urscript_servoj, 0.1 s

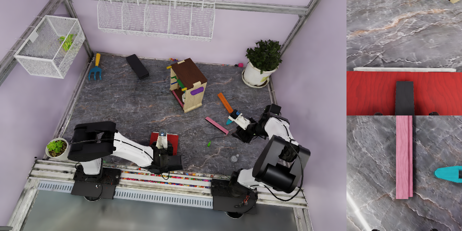R joints -21 81 45 -47 -30 -75, 258 -317 67, 29 41 -87, 82 -58 0, 40. L joints -81 102 45 -21 -54 -75, 174 28 38, 80 -1 -59, -1 -100 0, 37. Camera -160 -30 888, 50 3 -87, 10 -100 2
servoj([-0.3721, 1.4129, 0.7863, -0.8144, -0.5214, -1.3044]) # right
rq_move(140) # right
servoj([-1.4214, 1.7795, 0.7881, -0.3595, -0.9410, -1.3010]) # left
rq_move(149) # left

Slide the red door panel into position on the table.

rq_move(141) # right
servoj([-1.3900, 1.8012, 0.7623, -0.2774, -0.9156, -1.2539]) # left
rq_move(147) # left
